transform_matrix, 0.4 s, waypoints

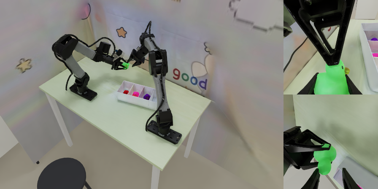R 279 105 157, -31 57 -76, 32 -69 -65, 42. L 270 142 128, 42 -83 -36, -91 -40 -14, 43. Camera -690 -594 1057, 60 38 -71, 53 -85 0
right matrix: 0.895 0.316 -0.314 0.279 0.444 -0.694 0.568 0.105 -0.038 -0.647 -0.761 0.157; gripper: 0.042
left matrix: 0.027 -0.908 0.418 0.270 -0.387 -0.395 -0.833 0.142 0.922 -0.139 -0.362 0.128; gripper: 0.043

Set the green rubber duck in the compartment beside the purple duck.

right matrix: 0.901 0.334 -0.279 0.271 0.435 -0.679 0.591 0.120 0.008 -0.653 -0.757 0.155
left matrix: 0.010 -0.907 0.420 0.271 -0.381 -0.392 -0.837 0.141 0.924 -0.152 -0.350 0.132; gripper: 0.040
